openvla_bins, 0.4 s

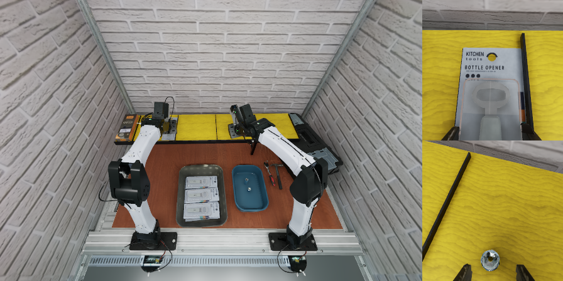R 113 -57 870, -22 -6 97, 95 -26 20, 42. L -223 -69 906, -3 -5 100, 100 -1 3, 49. Camera 886, 1 -63 -78

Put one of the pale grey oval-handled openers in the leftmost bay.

128 128 136 128 128 128 123 129 128 128 128 128 128 134
